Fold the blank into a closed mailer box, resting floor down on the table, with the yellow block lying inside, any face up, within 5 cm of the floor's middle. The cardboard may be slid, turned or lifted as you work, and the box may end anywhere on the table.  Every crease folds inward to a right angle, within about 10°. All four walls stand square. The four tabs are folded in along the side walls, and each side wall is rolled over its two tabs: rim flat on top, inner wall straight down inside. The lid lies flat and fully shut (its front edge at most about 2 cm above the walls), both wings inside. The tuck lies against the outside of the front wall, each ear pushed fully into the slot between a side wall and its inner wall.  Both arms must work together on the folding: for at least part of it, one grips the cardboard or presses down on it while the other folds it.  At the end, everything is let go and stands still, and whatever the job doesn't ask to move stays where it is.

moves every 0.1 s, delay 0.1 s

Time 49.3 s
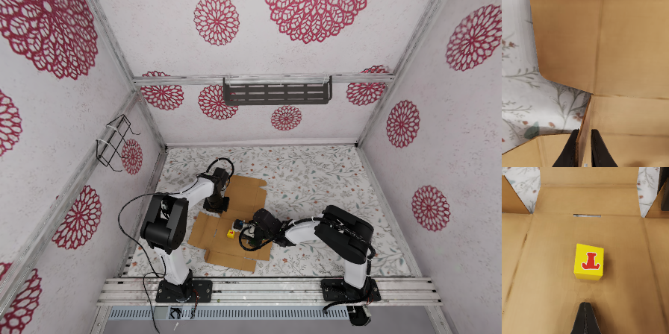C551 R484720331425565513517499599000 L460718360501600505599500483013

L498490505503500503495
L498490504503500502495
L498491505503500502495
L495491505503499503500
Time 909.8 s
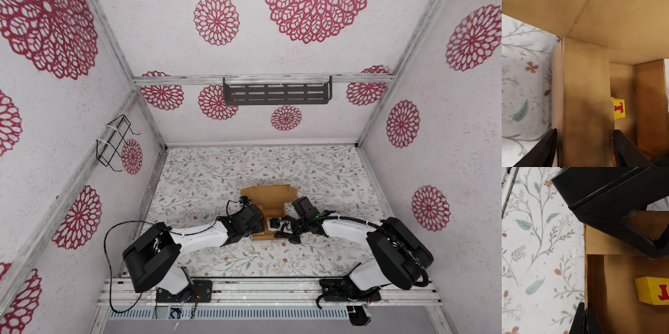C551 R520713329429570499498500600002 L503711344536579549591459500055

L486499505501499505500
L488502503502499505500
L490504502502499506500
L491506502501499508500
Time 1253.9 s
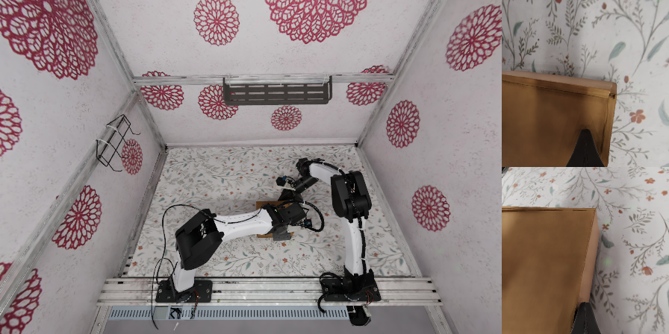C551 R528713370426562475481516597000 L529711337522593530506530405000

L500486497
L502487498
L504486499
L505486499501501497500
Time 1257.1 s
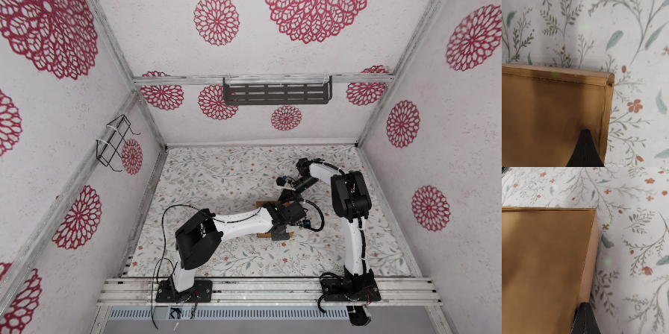C551 R528713370426562476481516597000 L527710336518594528505528404000

R500498505 L508483498502501495500
R500499504 L507483497502501495500
R500500504 L507483497502500496500
R501501504 L507483497502500496500
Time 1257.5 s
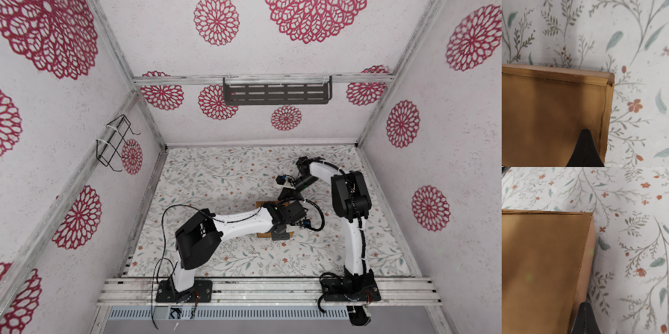C551 R528711371426563476481514597000 L527710336518594528505528404000

R501502503 L507482497502501495500
R501503503 L508481497502501495500
R502504503 L508481497502501495500
R502505503497500499500 L508480497502500495500
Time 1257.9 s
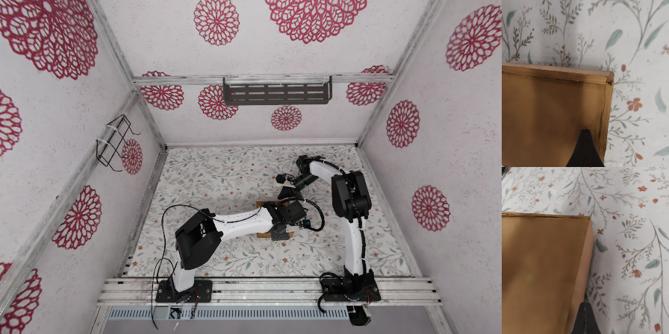C551 R528710372426563477481514597000 L527710336517594528505528404000

R501505504 L509480497502500495500
R501507503497500499500 L509479497502500495500
R502509502497500499500 L509480496502501494500
R503511502496500499500 L509480496502500495500
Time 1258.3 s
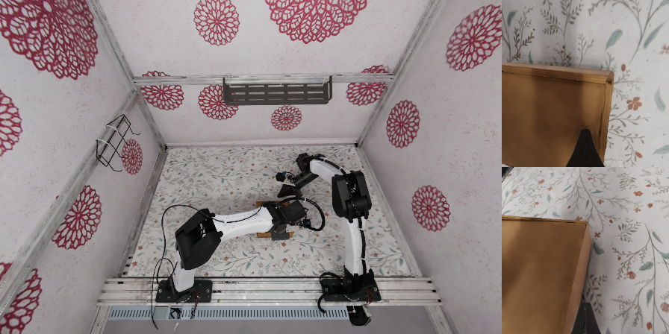C551 R527708373425563477481513597000 L527709336517594528505528404000

R502511502496500499500 L508481496502500495500
R502511502497500499500 L508481496502500495500
R502511500497500499500 L508481497502500494500
R502511500497500499500 L509481497502500494500
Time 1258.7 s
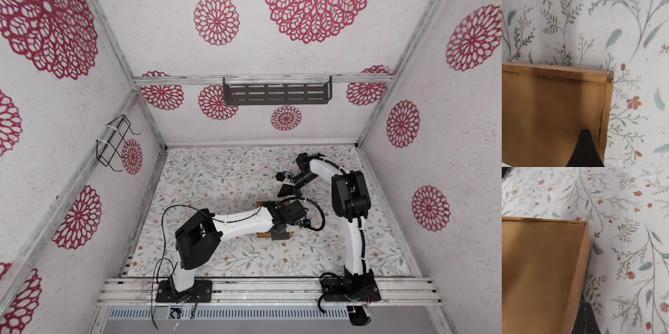C551 R527708374425563477481513597000 L526709336517595528505528404000

R502511500497500499500 L509481497502500494500
R502512500497500499500 L509481497502500494500
R502511500497500499500 L509481497502500494500
R502511500497500499500 L509481497502500494500
R502511500497500499500 L508482498503500495500
R502511500497500499500 L506483499503500495500
R502511500497500499500 L505488499502500496500
R502510500497500499500 L503493499
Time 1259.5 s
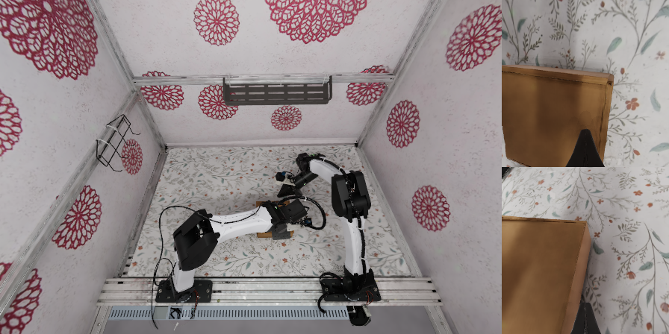C551 R527708373426563477481514597000 L528706336520594529506529404000

R501507500 L503496499
R501503501 L503496499
L503496499
L503496499
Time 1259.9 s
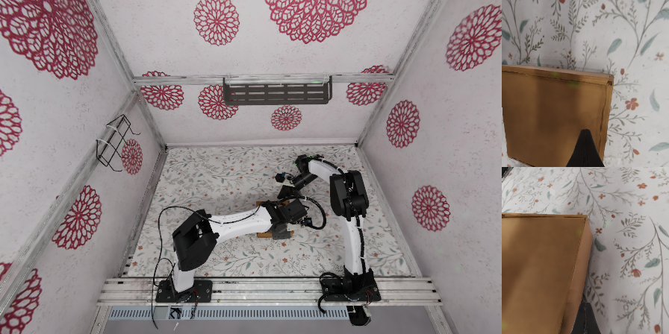C551 R528710373426562475481517597000 L528705336520594529506529404000

L503496499
L503496499
L502496500
L502497500
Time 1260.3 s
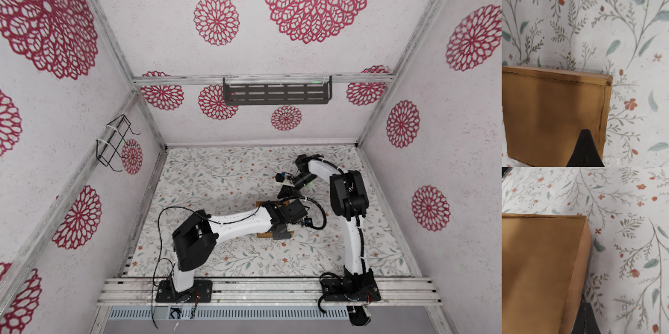C551 R527710373426562475481516597000 L528705336521593529506529404000

hold
hold
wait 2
R512491503500500500520 L491495490500501500520
R524482506500500500520 L482490479500501500520
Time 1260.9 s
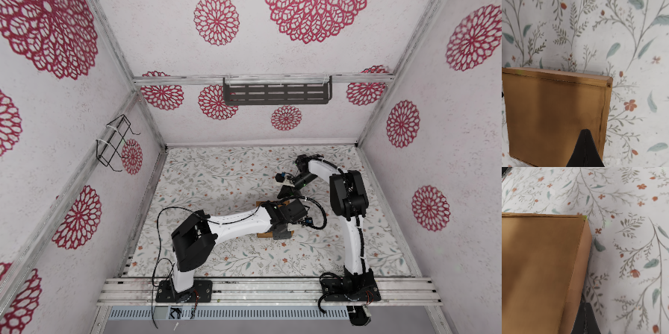C551 R528710373426562475481516597003 L529704336522593530507529405003

R534475508500500500513 L474486469500500501514
R527481504 L479491476
R528487490500501498540 L475500481496500500540
R530492478500502497540 L469511483493500498540
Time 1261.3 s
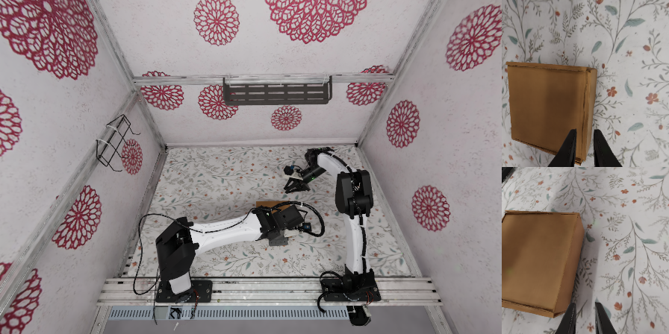C551 R537703378424562479483513598028 L525697327527591530506530405029

R530492476502503497532 L467514483492501498521
R535480482508505498512 L471507483492502493500
R538475487512505498506 L476502484492502490500
R533479488512504497500 L477505485492503491500
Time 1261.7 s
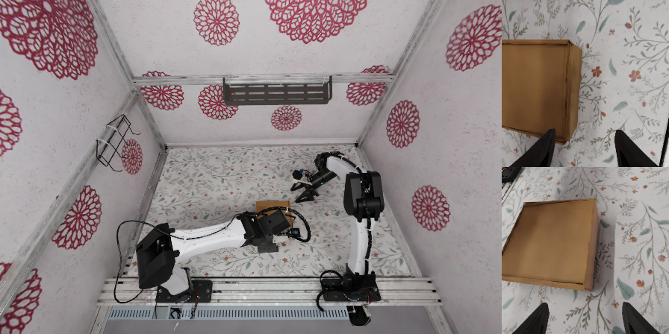C551 R546702371424562480488517598069 L515698321531592524506524403059

R534482486511504497500 L477505483491503491500
R532486485510504497500 L479506483491504491500
R532487484509504497500 L478507482491504492500
R523489490508502497500 L486506488493504494500
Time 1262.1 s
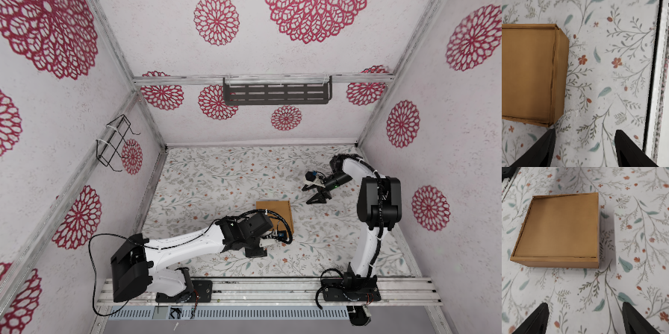C551 R556697366423563489495510599069 L507698316541590517507516401059

R518490491507501496500 L494507494496503497500
R515492490506500496500 L499508498497503500500
R516492488505501497500 L498510499498502501500
R516491488505502497500 L497511499498502502500
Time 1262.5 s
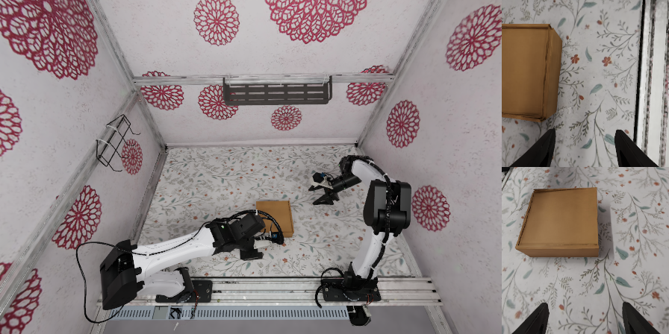C551 R562695365424564495498505600069 L506697314546588513506512401059

R513492489504501497500 L496511500
R510493489503500497500 L496511500
R509494489502500497500 L496511501
R509494488502501497500 L496511501
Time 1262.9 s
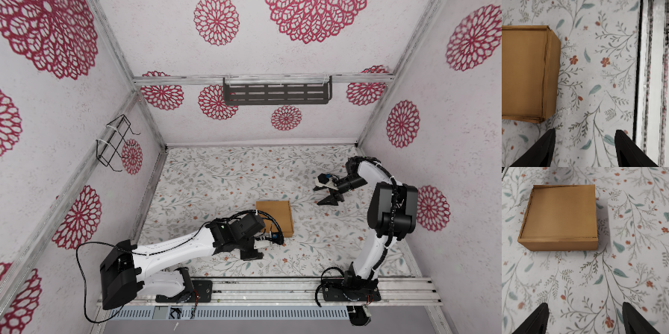C551 R566694364424565499500501600069 L506696313547587513505512401059

R510493487502501497500 L496511501
R507493489502501497500 L496511501
R505494491 L496511501
R502496491 L496510501
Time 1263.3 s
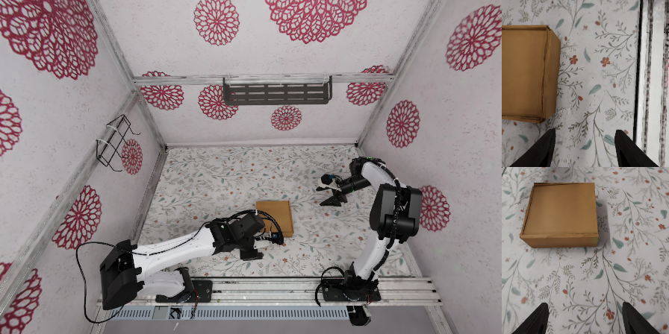C551 R568693363424565501501500600069 L506697314547588512505511401059

R502497491 L498508500
R501497491 L499505500
R502497492 L500503500
R502497492 L499503500
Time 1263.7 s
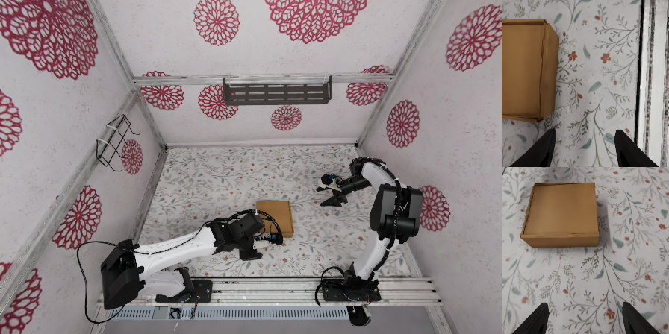C551 R568693363424565501501500600069 L505698314546588512504511401059

R502496492 L499503500
R502496492 L499503500
R502497492 L499503500
R501496492 L499503500
R501496492 L499503500
R502496492 L500502500
R502496492
R502496492
R502496492
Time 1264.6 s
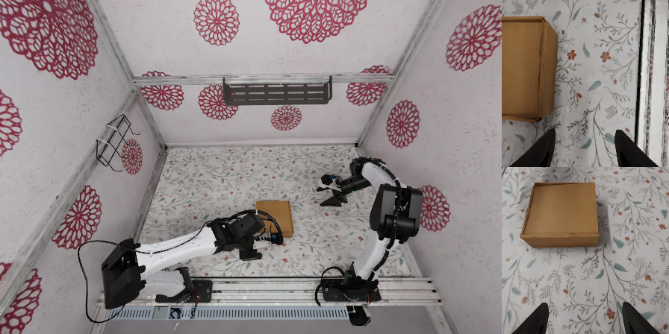C551 R568693363424565501501500600069 L505699314545589511504510401059

R502496492
R501497494
R501498496
R500501498
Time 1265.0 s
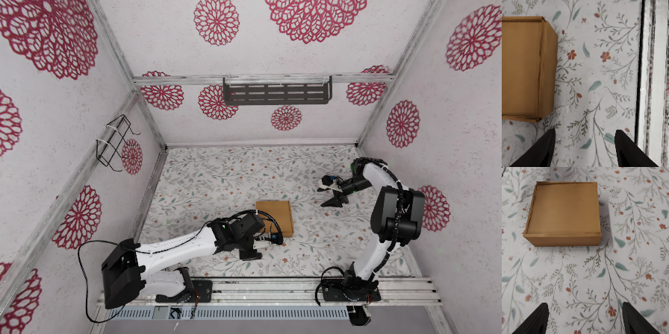C551 R569692361425567502501499600069 L505699314545589511504510401059

R500502499
hold
hold
hold
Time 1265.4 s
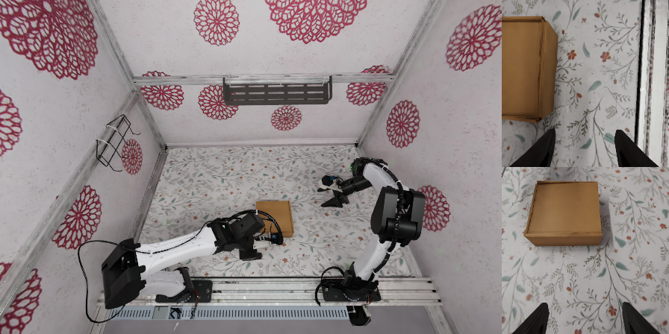C551 R569692361426567502501499600069 L505699314545589511504510401059

hold
hold
hold
hold
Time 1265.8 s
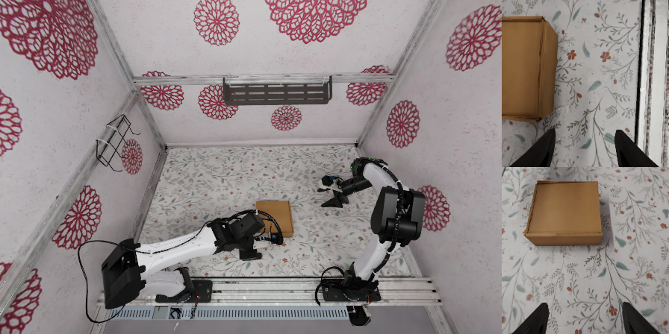C551 R569692361426567501501499600069 L505699314545589511504510401059

hold
hold
hold
hold
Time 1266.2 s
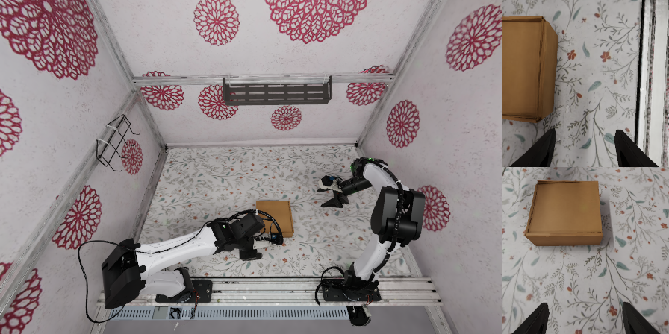C551 R569692361426567501501499600069 L505699314545589511504510401059

done
